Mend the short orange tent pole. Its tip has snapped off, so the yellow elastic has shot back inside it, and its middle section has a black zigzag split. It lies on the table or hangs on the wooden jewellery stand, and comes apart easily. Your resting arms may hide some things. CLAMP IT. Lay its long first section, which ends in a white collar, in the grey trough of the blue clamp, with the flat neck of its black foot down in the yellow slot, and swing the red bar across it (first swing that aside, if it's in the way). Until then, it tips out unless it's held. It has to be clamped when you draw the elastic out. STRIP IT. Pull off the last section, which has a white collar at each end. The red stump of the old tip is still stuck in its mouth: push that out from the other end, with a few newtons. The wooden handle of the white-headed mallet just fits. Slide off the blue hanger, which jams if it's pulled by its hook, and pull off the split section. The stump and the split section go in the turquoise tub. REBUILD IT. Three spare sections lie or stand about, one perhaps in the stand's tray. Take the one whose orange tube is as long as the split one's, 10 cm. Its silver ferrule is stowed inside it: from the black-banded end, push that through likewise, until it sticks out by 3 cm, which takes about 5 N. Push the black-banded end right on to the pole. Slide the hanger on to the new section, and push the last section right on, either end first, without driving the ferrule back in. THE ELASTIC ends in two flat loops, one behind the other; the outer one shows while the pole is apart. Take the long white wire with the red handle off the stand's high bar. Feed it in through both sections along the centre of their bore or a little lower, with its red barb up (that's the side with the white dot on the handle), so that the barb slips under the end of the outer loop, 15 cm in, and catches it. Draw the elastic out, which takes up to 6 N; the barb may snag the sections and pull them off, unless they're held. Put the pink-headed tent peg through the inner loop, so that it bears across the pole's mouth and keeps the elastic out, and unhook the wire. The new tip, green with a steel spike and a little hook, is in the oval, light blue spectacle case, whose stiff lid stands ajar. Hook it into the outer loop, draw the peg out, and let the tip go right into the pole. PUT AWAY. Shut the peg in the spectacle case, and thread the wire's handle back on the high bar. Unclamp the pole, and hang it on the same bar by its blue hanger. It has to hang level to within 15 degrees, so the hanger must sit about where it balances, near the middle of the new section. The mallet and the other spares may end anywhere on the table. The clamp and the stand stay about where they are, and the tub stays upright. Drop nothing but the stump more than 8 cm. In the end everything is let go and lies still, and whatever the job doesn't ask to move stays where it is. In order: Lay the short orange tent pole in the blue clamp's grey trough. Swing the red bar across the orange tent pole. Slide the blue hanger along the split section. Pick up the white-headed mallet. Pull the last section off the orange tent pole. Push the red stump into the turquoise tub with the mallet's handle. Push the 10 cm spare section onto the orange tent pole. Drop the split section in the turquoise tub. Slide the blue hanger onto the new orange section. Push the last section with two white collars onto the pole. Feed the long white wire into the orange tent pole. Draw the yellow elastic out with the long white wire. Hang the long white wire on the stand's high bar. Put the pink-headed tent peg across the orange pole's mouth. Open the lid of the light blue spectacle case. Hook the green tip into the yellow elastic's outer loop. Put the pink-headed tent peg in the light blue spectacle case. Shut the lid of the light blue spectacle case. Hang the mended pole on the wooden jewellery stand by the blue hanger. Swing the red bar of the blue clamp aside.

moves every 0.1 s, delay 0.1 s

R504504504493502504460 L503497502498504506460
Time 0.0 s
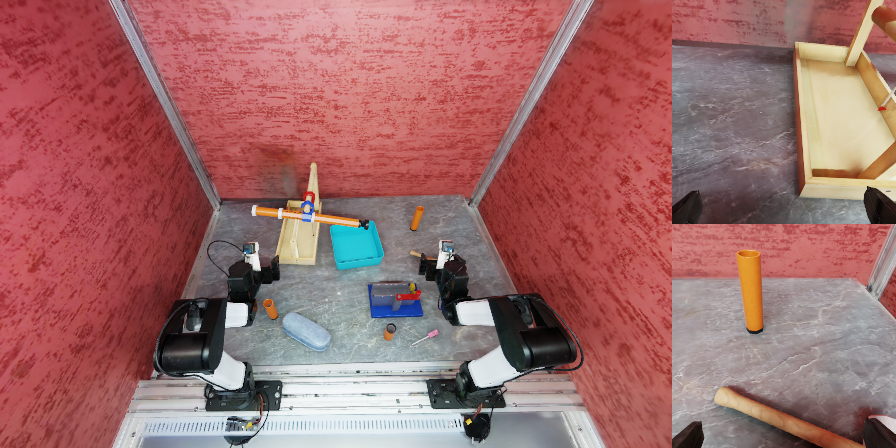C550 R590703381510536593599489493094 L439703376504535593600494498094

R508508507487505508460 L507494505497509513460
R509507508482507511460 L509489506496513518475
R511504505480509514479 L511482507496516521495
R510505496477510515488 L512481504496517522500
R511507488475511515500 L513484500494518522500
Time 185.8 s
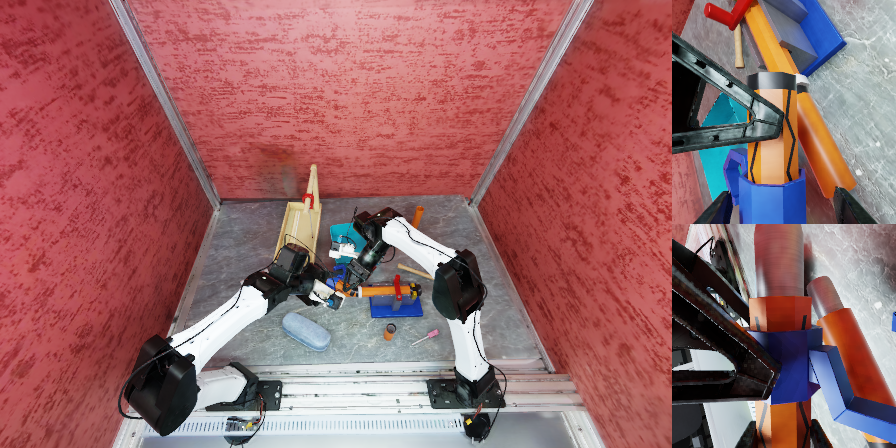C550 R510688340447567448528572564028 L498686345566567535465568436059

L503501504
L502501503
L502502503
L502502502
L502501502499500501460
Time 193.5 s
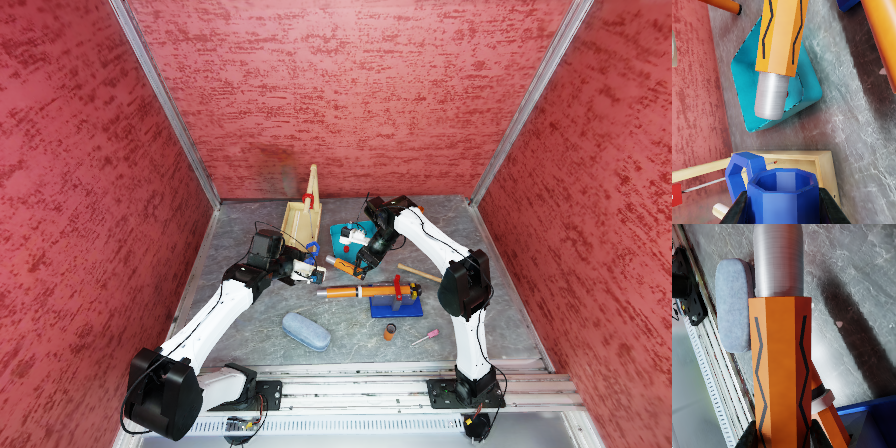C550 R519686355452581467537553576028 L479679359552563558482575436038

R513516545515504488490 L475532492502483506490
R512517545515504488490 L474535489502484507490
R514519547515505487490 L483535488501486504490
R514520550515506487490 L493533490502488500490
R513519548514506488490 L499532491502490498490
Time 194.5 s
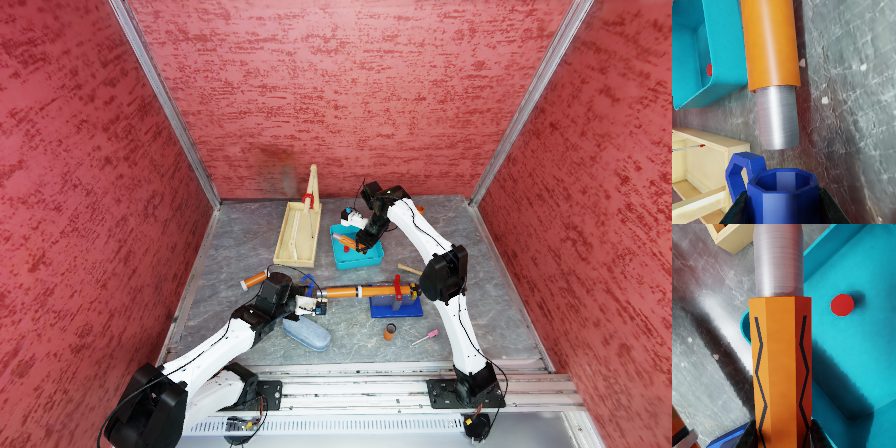C550 R523697384468595495549521585028 L478705344544566561494570428038

R512515527508505491490 L501499506505495496490
R511514527508505492490 L498499506504496499490
R509514526508504493490 L496503504503497500490
R509514522506504493490 L496504503502497501490
R509512521506504494490 L496505503502497501490
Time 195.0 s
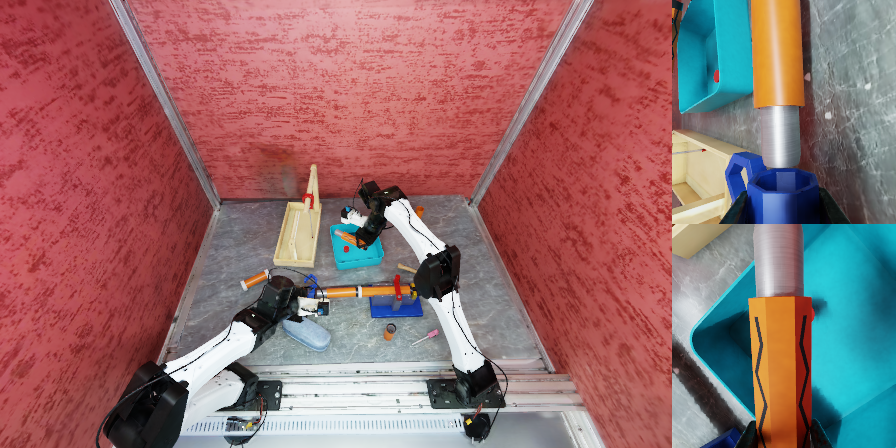C550 R525701389474597501551513585028 L480703345546562564499572430038

R508510520506504495490 L496505502501498501490
R509510517505504494490 L497504501
R508509518505504495490 L499502501
R508510518505504495490 L499502501
R508509512503503495490
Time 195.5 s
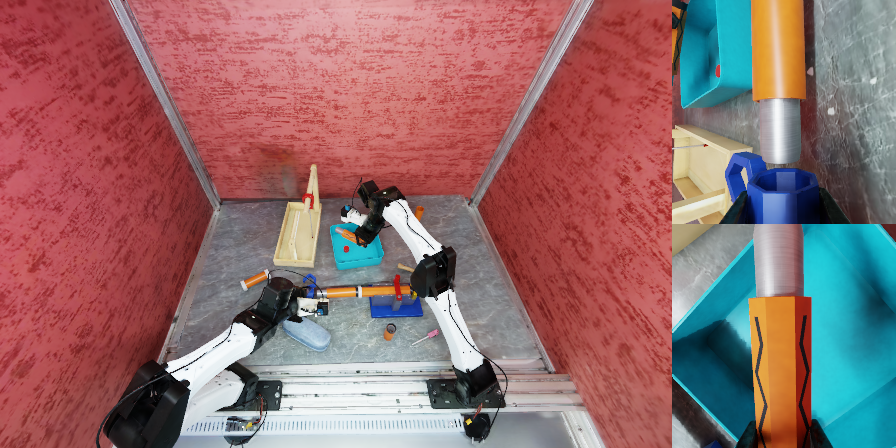C550 R525702394476597505552508585028 L479704345544562565500573431038

R509508509502503495490
R508506508502503496490
R507505508502503496490
R507505508502503496490
R507505508502503496490
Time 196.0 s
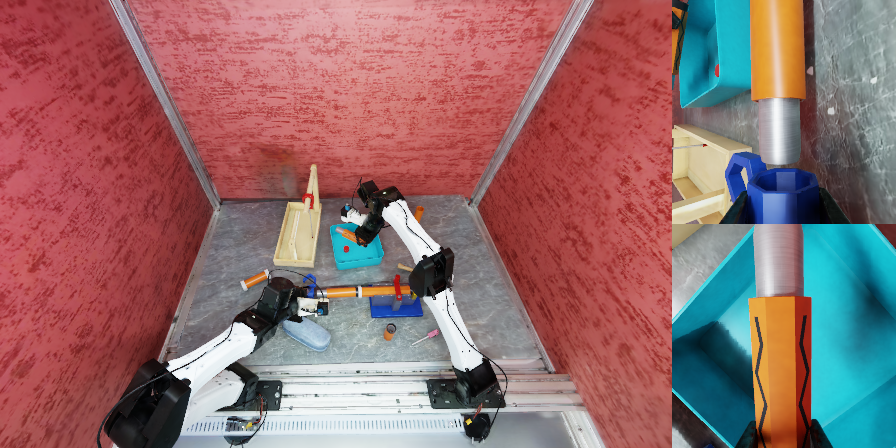C550 R526703395477597506552507585028 L479704345544562565500573431038

R507506505501503497490
R505504503501502498490
R503502503
R499492504503501501490
R496481506506500503490
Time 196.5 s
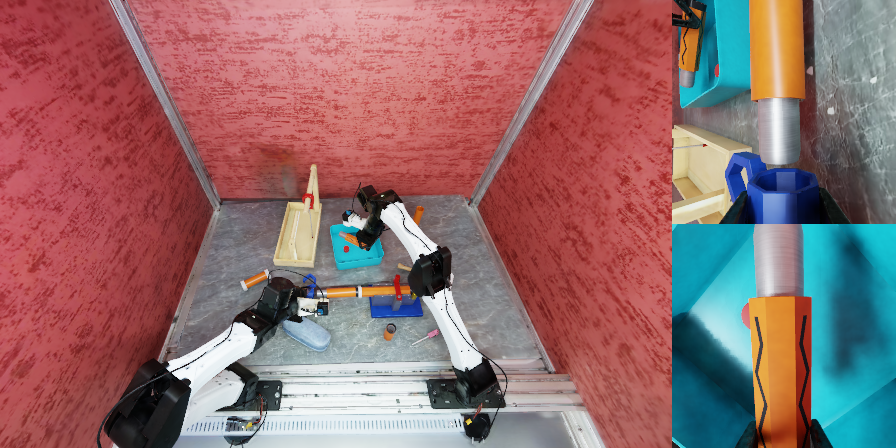C550 R528709395483598503555507583028 L479704345544562565500573431038

R496482505505500503490
R498489501
R499495499
R499499498
R499499498
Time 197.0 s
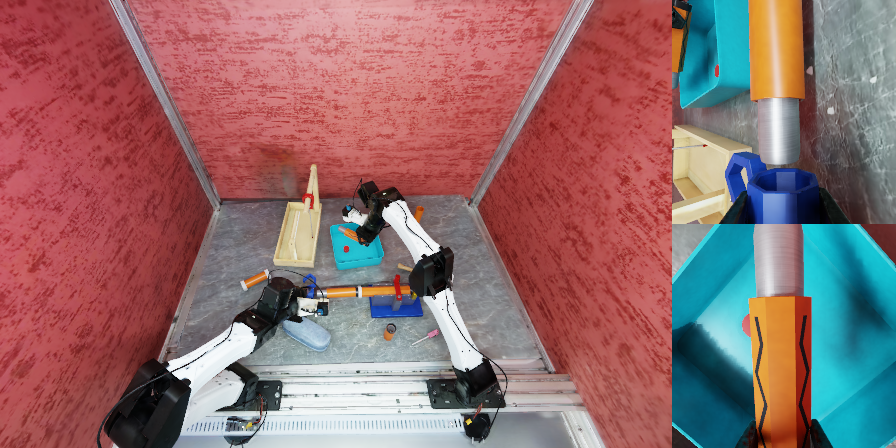C550 R527705396480598508555504584028 L479704345544562565500573431038

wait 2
R499503499
R499503498
R499503499
R499503499
R500503499
R500504499
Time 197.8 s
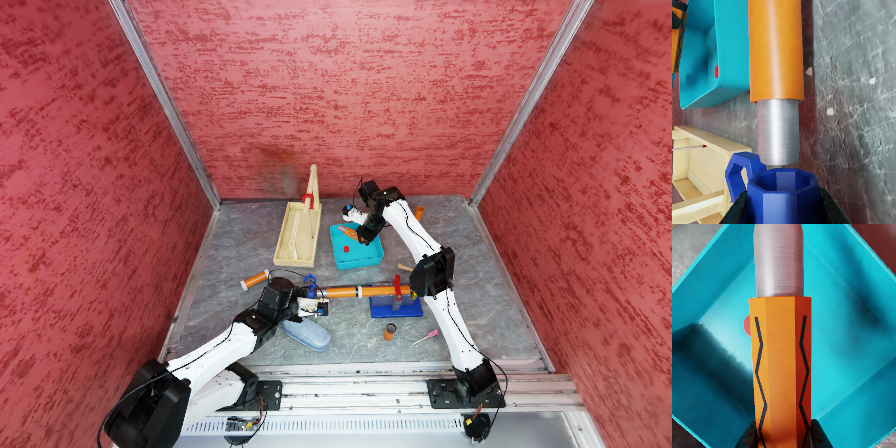C550 R527703397480598509555504584028 L479704345545562565500573431038

R500504499
R500504499
R500504499
R500507499
R501509499
R501509499
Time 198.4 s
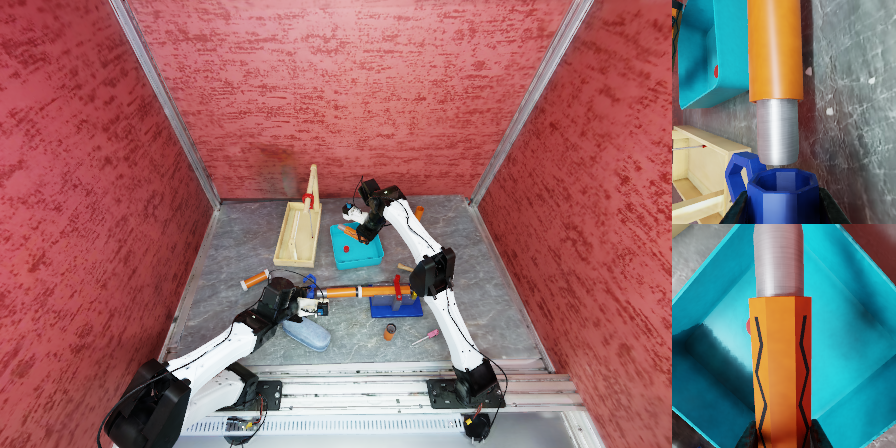C550 R527702397479597509555504584028 L479704345544562565499572431038

R501519499 L501498499
R500528500 L502497499501501500490
R499528502 L502497499
R495509511508500503490 L501496500
R492492517512500505490 L501496500
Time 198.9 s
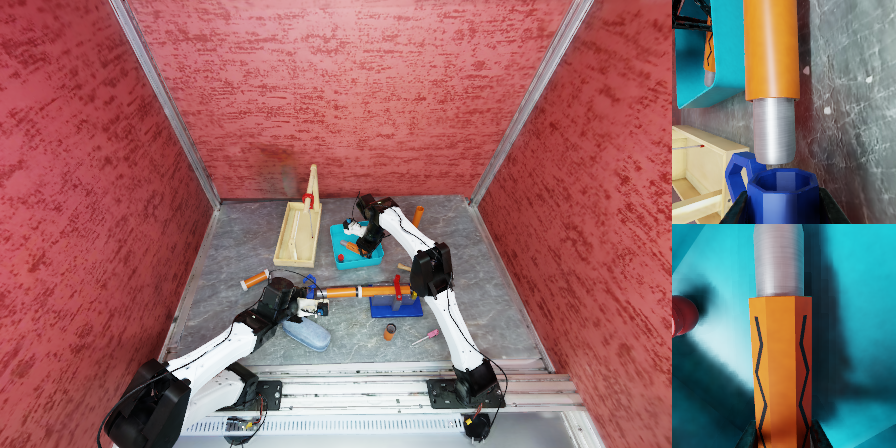C550 R529720392484599498555511583028 L479705345544562564499572431038

R494494516511500504490 L501496500
R496492513509500503490 L501496500
R498490509507501502490 L501496500
R499489507505501501490 L501497500
R501488505504501500490
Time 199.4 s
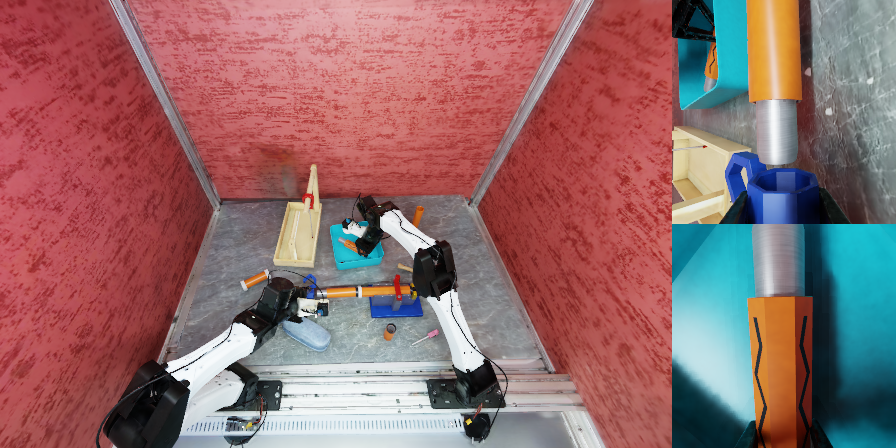C550 R528721395480598504555507583028 L479704345545562565499573431038

R501488504504501500516
R501488504504501500516
R501488504504500500514
R501487504504500500500
R500488504503500501500
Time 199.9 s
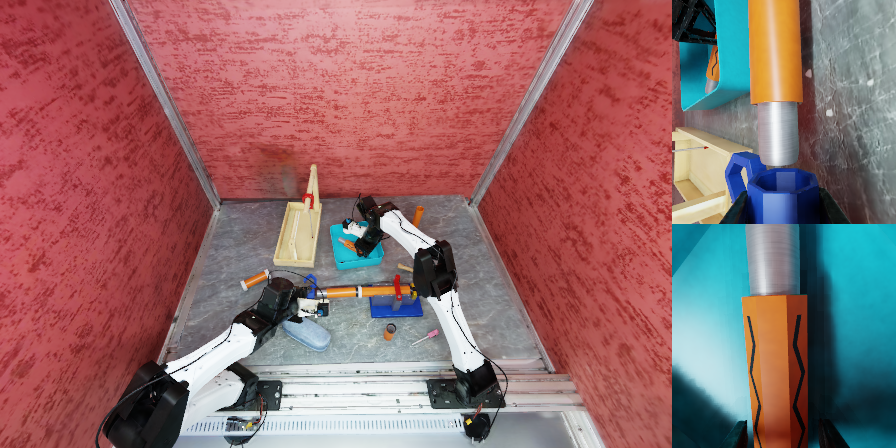C550 R528720396481598506555506583042 L479704345545562565499573431037

R500492502
R502484497
R503476494
R503469493
R502471495
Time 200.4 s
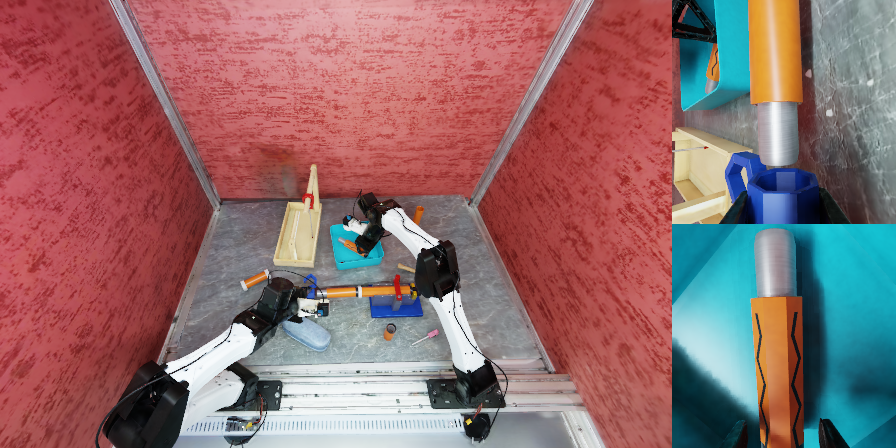C550 R528714396480598508555505583042 L479704345545562565499573431037

R503475494
R504482492
R504485492
R503485493
R503486494
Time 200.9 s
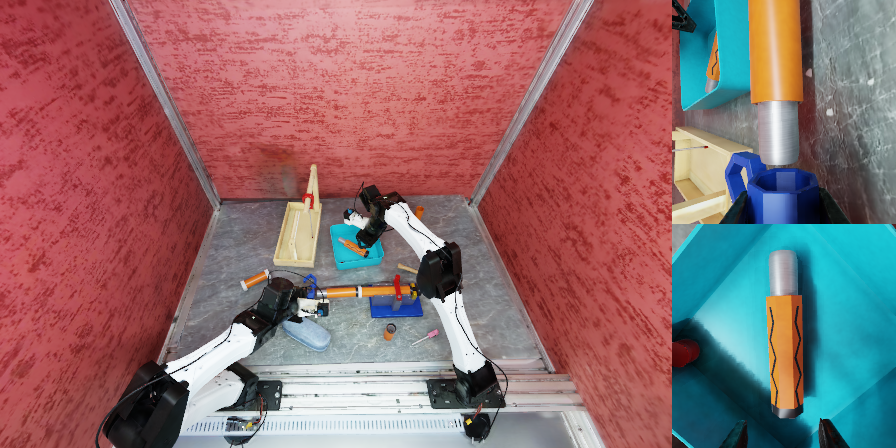C550 R528706395479597509555504583042 L479704345545562565499573432037

R503488494
R502489494
R502489495
R502490495
R502492496
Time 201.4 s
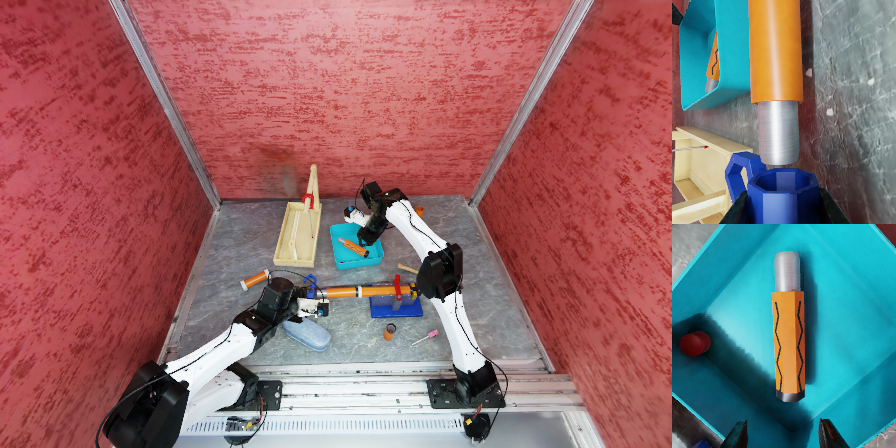C550 R529702394479597509555504583042 L479704345545562565499573432037

R502497496
R502500496
R501500497
R501500498
hold
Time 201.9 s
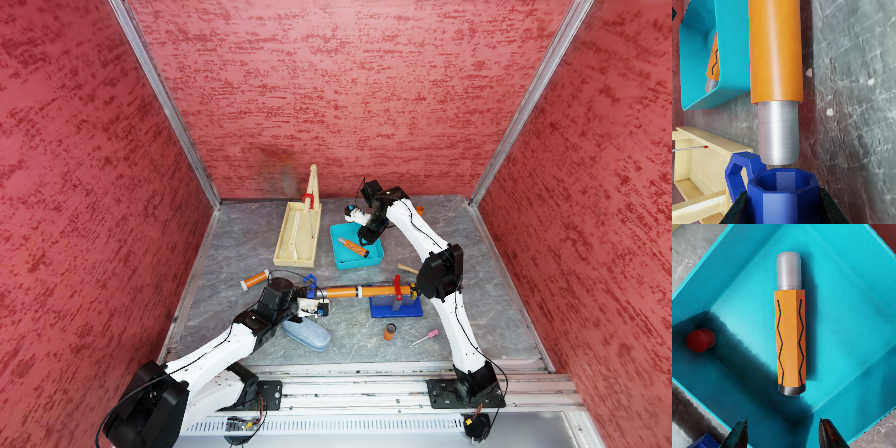C550 R529701393479598508555505583042 L479704345545562565499573432037

hold
R501502499
R500503499
R500504500
R500503500
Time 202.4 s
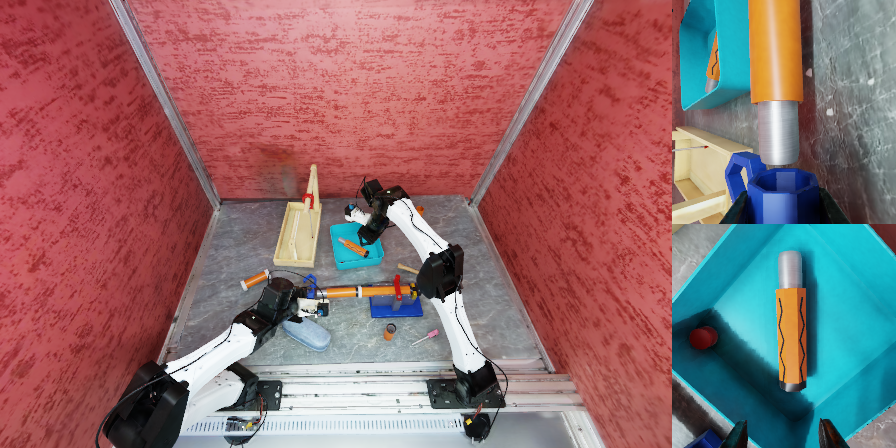C550 R529700393480598508555505583042 L479704345545562565499573432037

R500503500
R500503500
R500504500
R500504500
R500504500 L503499501
R500504500 L505498502
R500504500 L507498502
R500504500 L507498504
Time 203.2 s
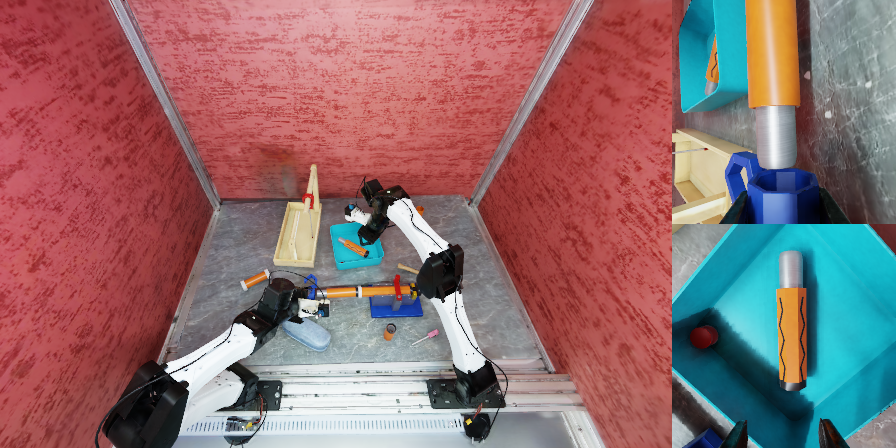C550 R529700393480598508555505584042 L480704344545562564498573432037

R500503500 L508498505
R500502501 L509495506
L510493507
L511491508501498498490
L512490508501498498490
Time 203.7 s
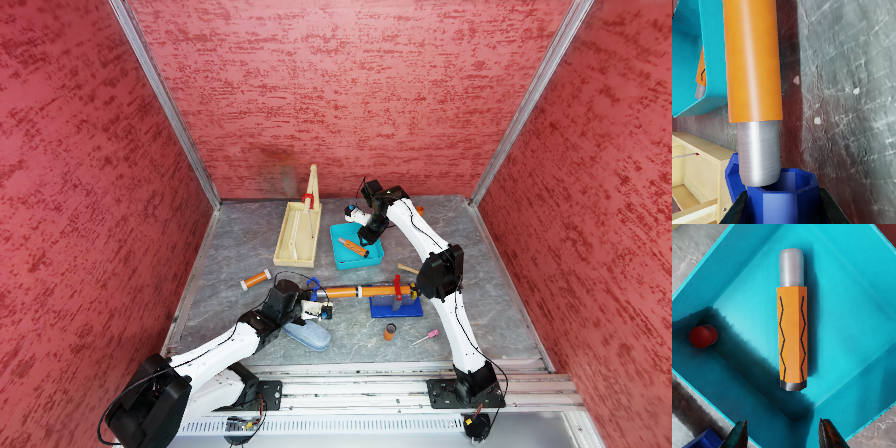C550 R529700393480598508555505584042 L481706344543564564497572430037

L515489507502499497490
L500500500500500500490
L500500500500500500490
hold
L502500499
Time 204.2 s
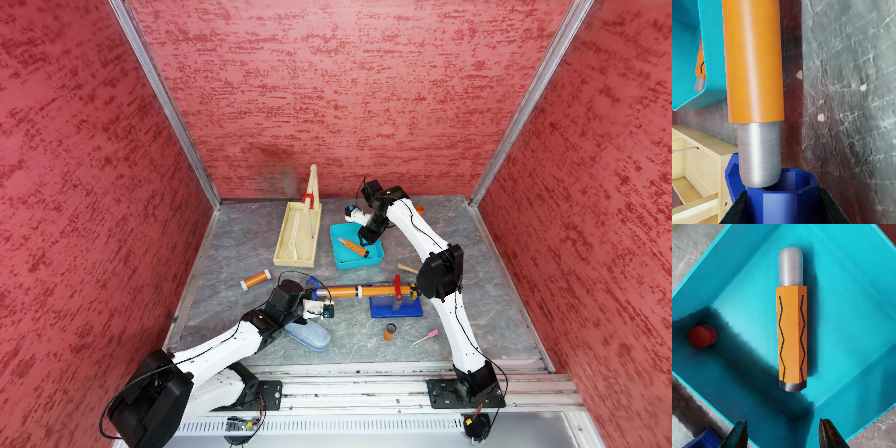C550 R529701393480598507555505583042 L481706344540564565497572431037

hold
R499498500
R499498500
R499498500 L497499500
L493498501500501498490
R499498500 L493497501
L494495501500502497490
L497492500501503496490
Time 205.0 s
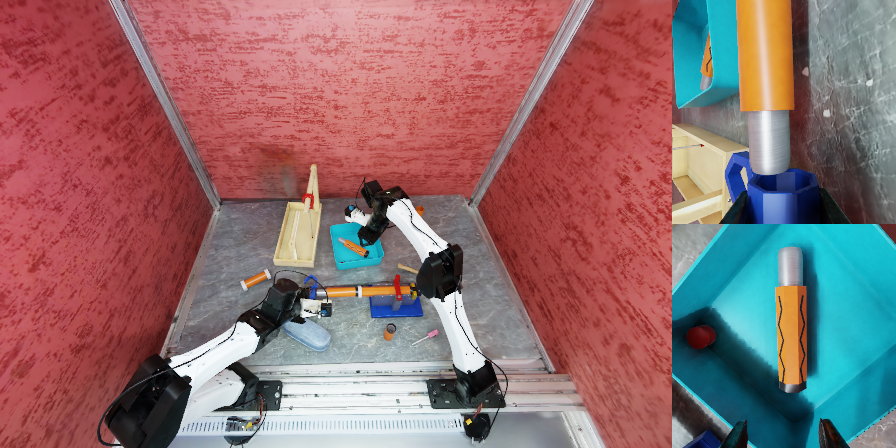C550 R529701393480598507555505583042 L480705345542563566499573431037

L500495499500503497490
L503498497500503498490
L503502497
L501503498
L500503499
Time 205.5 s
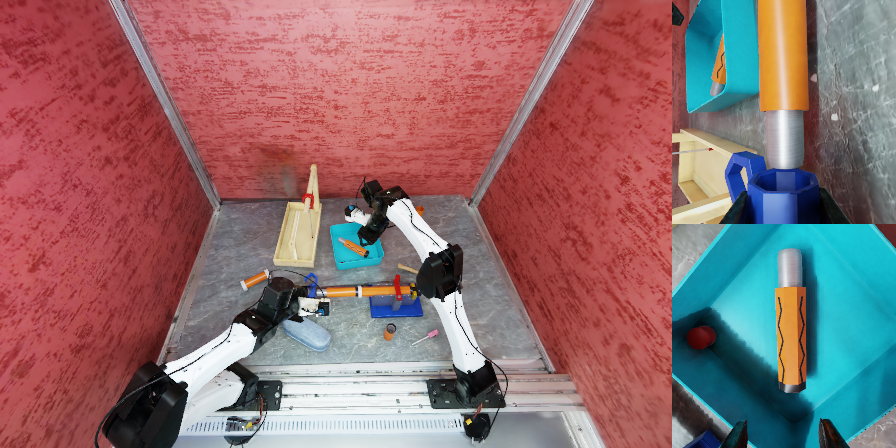C550 R529701393480598508555505583042 L480703345546560565499574432037

L500503499
L500503499
L500503499
L500502500
hold
hold
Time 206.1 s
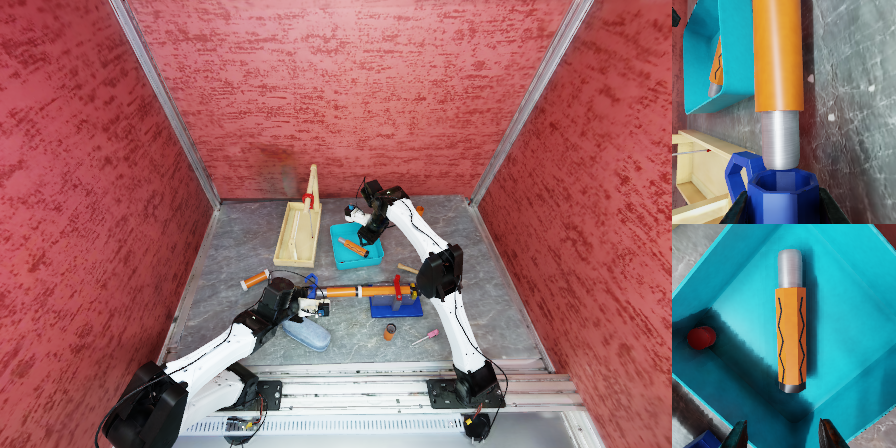C550 R529701393480598508555505584042 L480703345546561565499573432037

hold
hold
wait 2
L500496504503499499490
L500493507506498498490
L500494507507497499490
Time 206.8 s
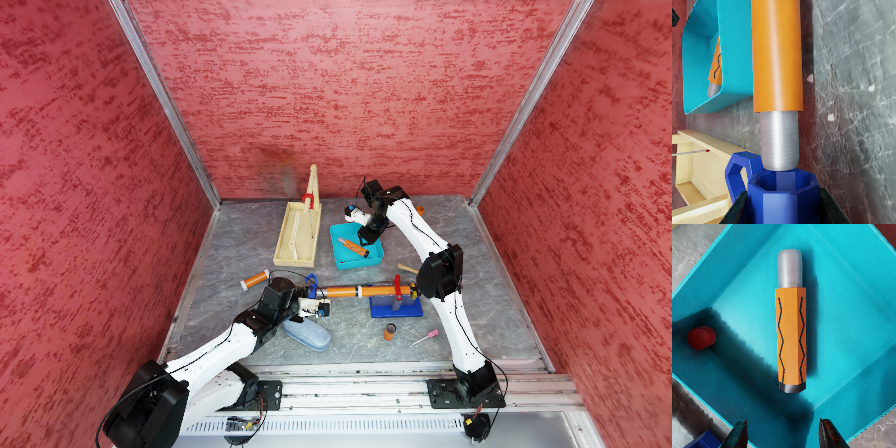C550 R529701393480598508555505584042 L480703345546560566500574433037

L499496506507497499490
L497500504505497500490
L497503501503498501490
L498504500
L498502500
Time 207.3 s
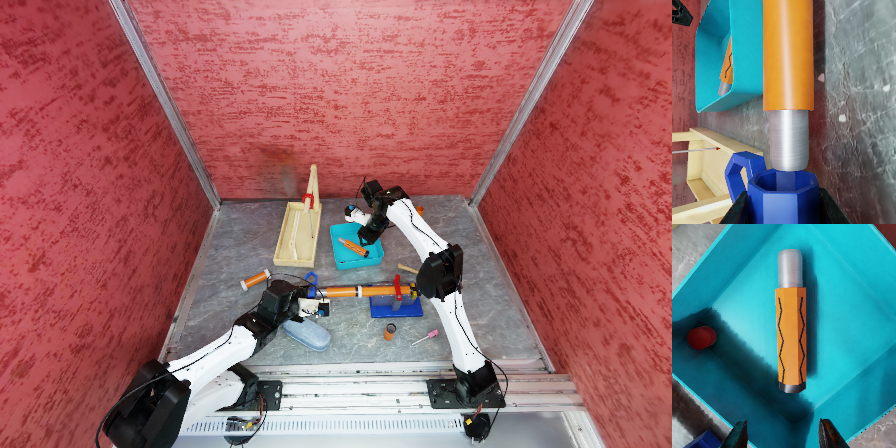C550 R529701393480598508555505584042 L480703346546556569501577436037

L498501501
L498500501
L498500501
L498501501
hold
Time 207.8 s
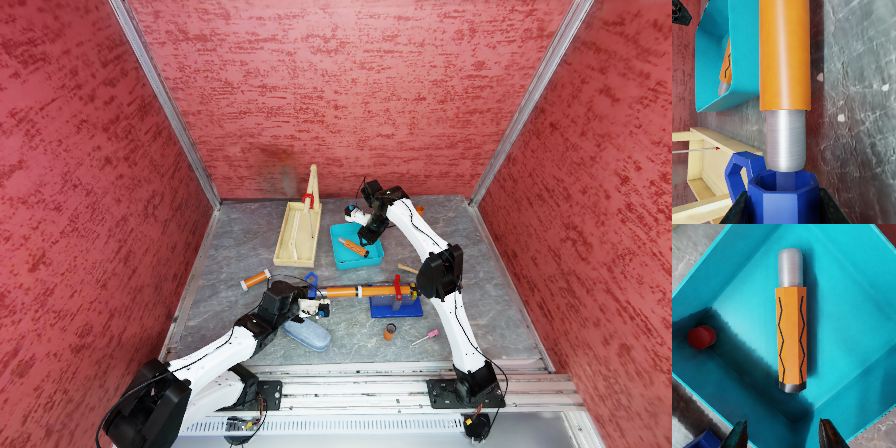C550 R529701393480598507555505583042 L480704346545556569501577437037

hold
hold
hold
hold
hold
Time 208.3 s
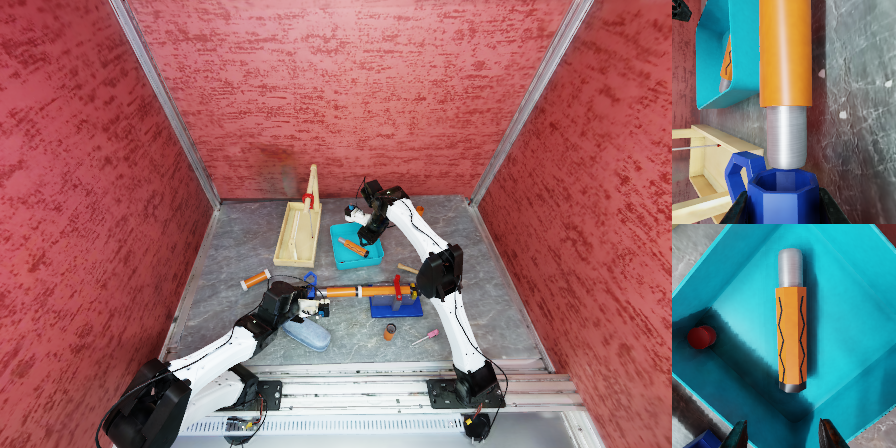C550 R529701393480598507555505583042 L480704346544556570501578437037

L501500500
L502500501500499500490
L504499501
L504499501
L505498502
L505496503500498498490
L506495504500498498490
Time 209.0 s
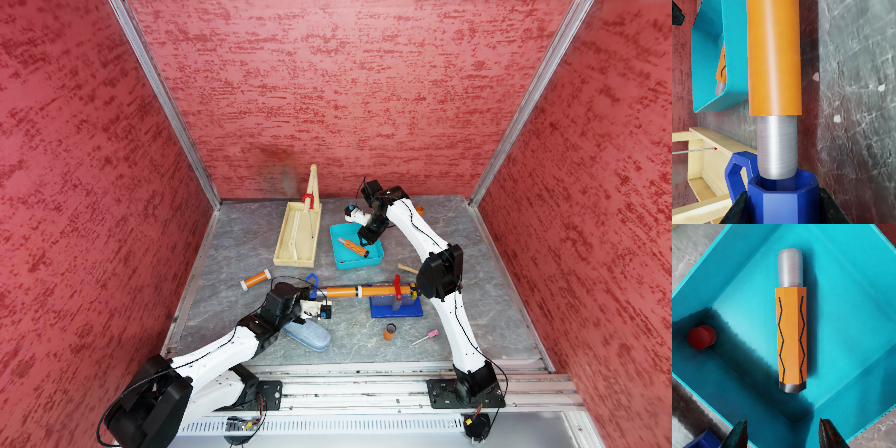C550 R529701393480598507555505583042 L481705345544557569499577437037

L506494504500497497490
L508493505501497497490
L510491505501498497490
L512491505501499497490
L500500500500500500490
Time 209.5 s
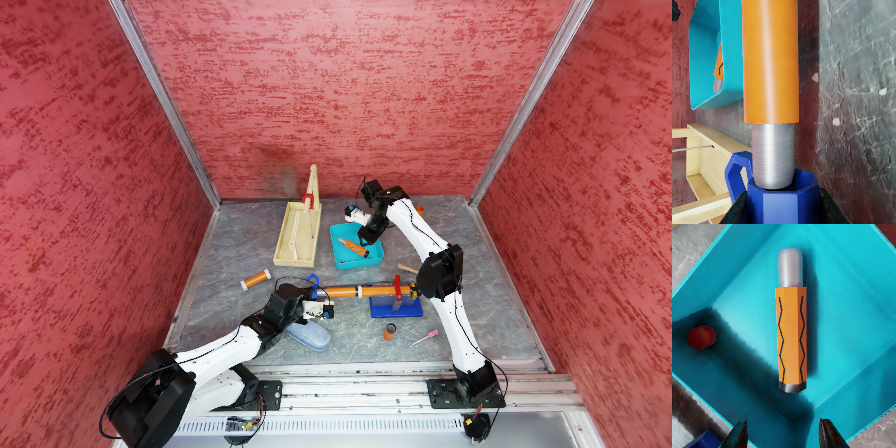C550 R529701393480598507555505583042 L482705346541557571501578437037

L500500500500500500490
hold
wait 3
L499498499499502498490
L498495499500504496490
L500494498500504496490
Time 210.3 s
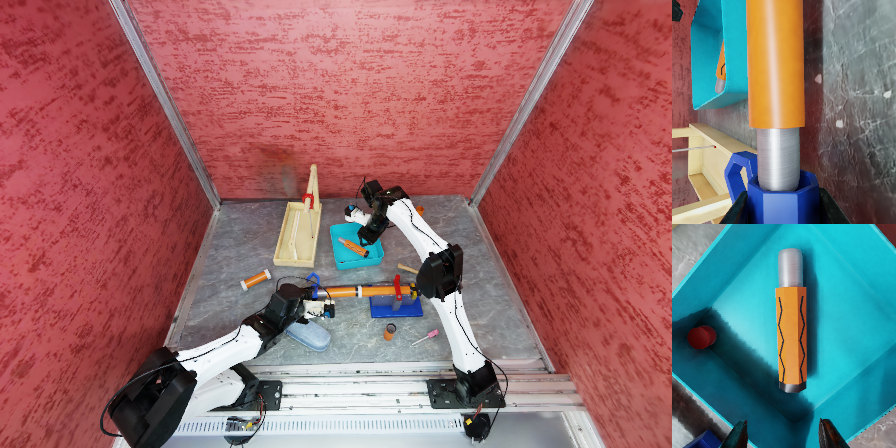C550 R529701393480598507555505583042 L482705346542557571501578437037

L501494498500503497490
L505494499500503498490
L505495499
L507494500
L508494501
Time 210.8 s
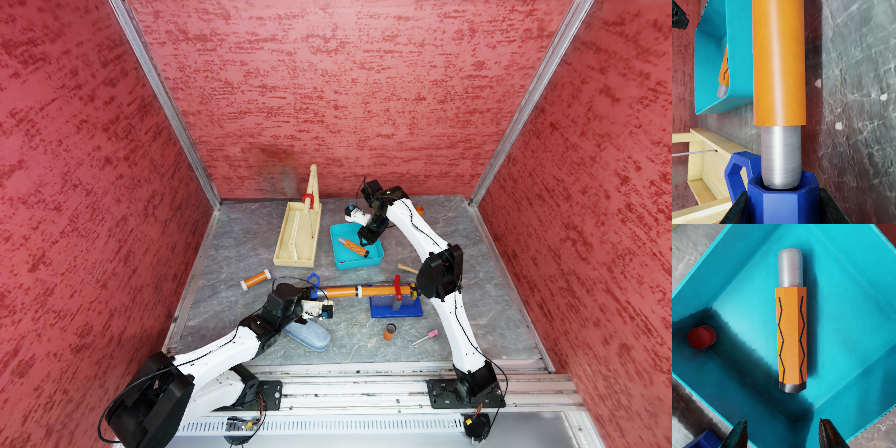C550 R529701393480598507555505583042 L482704345545556570501578437037

L510494502
L511494503
L508493505
L509492505
L509493505
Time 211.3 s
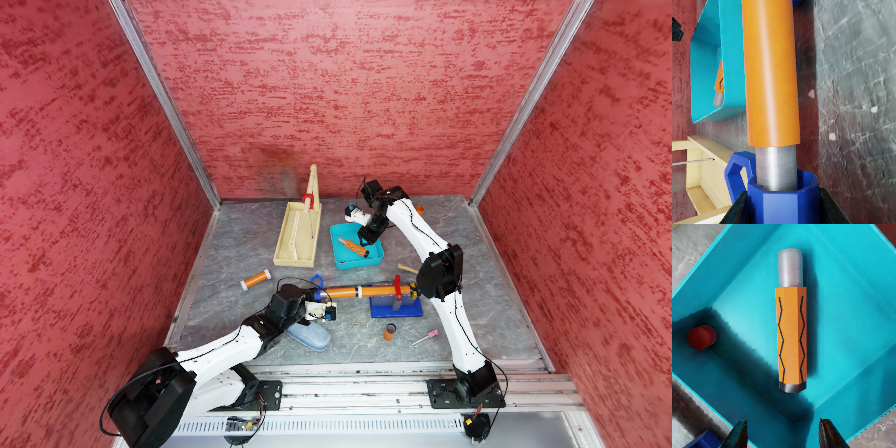C550 R529701393480598507555505583042 L485705344545557569499578437037

L509492505
L508493505
L508494505
L508494505
L507495505
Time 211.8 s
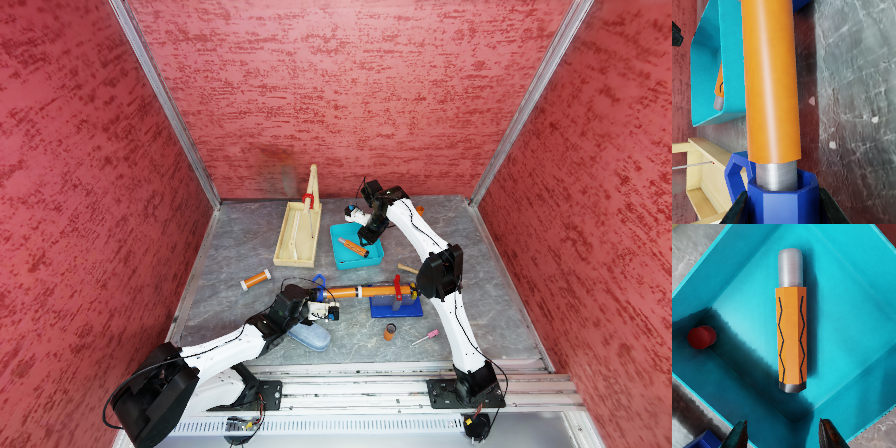C550 R529701393480598507555505583042 L487705345546556569499578437037

L504495505
L503495505
L503495504
L503495504
L502495504
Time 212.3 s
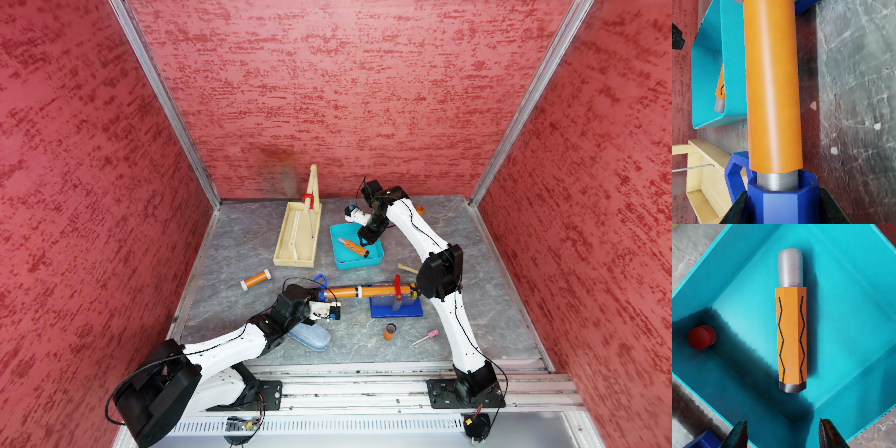C550 R529701393480598507555505583042 L488705345546556569500578437037

L501496503
L501497502
hold
hold
hold
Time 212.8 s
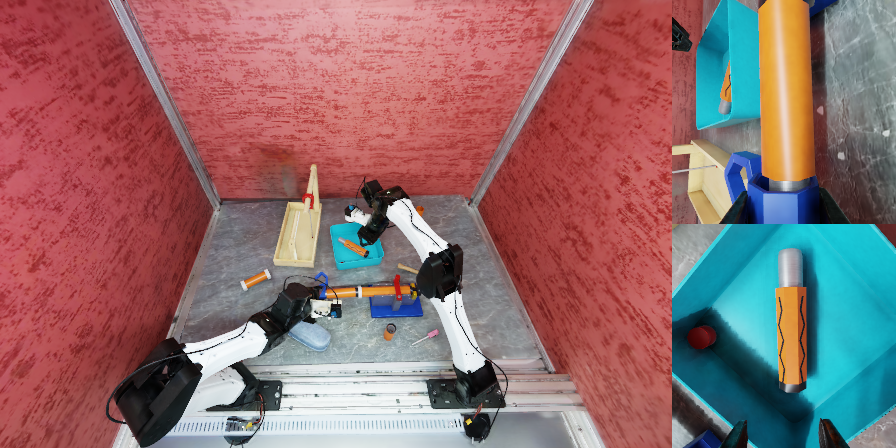C550 R529701393480598507555505583042 L489704346546555570502578437037

hold
L501501499
L502501498499501500490
L503501498
L503501498
L504501499500502500490
L503500499
